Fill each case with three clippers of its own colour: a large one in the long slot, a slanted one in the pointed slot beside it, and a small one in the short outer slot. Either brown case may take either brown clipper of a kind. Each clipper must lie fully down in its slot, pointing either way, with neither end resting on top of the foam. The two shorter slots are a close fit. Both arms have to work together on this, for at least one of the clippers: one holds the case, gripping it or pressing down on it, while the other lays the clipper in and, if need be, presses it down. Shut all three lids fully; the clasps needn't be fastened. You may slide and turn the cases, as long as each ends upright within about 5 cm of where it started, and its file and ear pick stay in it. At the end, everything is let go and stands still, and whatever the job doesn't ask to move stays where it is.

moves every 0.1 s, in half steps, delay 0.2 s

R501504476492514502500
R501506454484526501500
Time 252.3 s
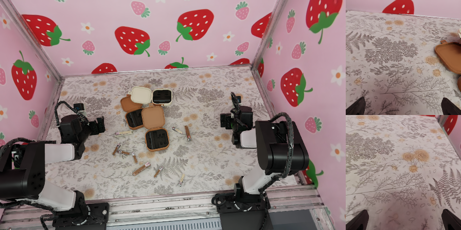C556 R571703386513554583599484495092 L405696378499549587600492506093

R475502418476540503492
R454498391470548502492
R425500376465550508481
R415504371463552512485
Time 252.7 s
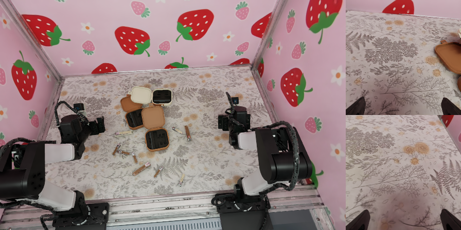C556 R566702380518559579598484489086 L405696378499549587600492506093

R409496381465554516478
R406488385469556516486
R410488387471556514479
R414496387469556510486
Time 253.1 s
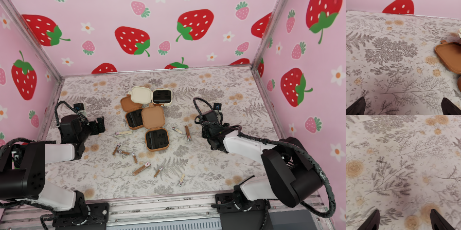C556 R542699365520572566598491480060 L405696378499549587600492506093

R416502383467554510483
R412502385467554510490
R406506385467550514491
R402510384465548514500
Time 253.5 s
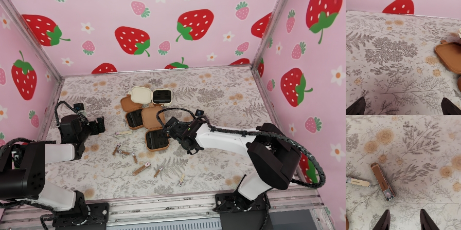C556 R519697351521583551593498465036 L405696378499549587600492506093

R404514388469544514500
R400516392471540512500
R411522403478530507500
R419528413482520501500
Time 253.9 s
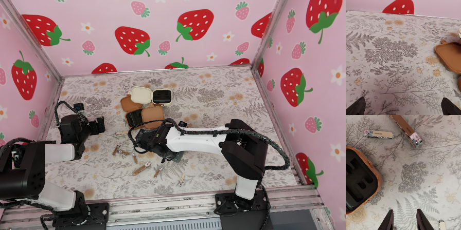C556 R499698338517591537587503451030 L405696378499549587600492506093

R450536433486516495500
R471540448490514493500
R498534470494514492500
R509524482496510492500
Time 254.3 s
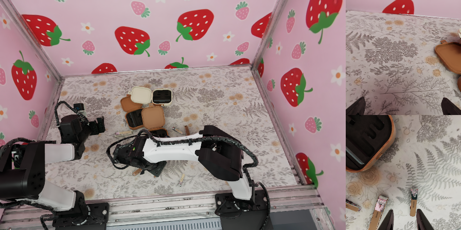C556 R480704324512596526582505443030 L405696378499549587600492506093

R510512493498506492500
R512506495500504492500
R514506495501502490500
R514504495501502490500
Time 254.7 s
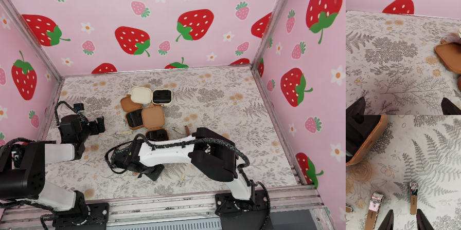C556 R478707321513596524580504440030 L405696378499549587600492506093

R516504495499502490500
R516504495501502490500
R516502495499502490500
R514500495500500492500
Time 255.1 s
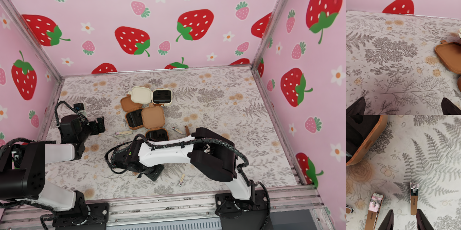C556 R478707321514596523580504440030 L405696378499549587600492506093

R510498499
R508498500
R504498502
hold
